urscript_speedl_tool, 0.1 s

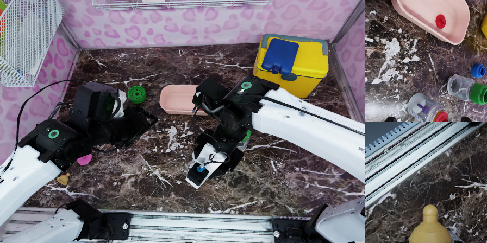R 13 526 136, -40 83 -38, -77 -8 63, 36. L -136 507 257, 48 75 46, 74 -62 24, 51. Camera 699, -7 88 46, 100 8 0

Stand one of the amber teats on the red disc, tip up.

speedl(in_tool([-0.029, 0.138, 0.018, -0.22, 0.39, 0.10]), a=5) # right
rq_move(172) # right
speedl(in_tool([-0.002, -0.011, 0.003, -0.02, 0.03, -0.07]), a=5) # left
rq_move(111) # left
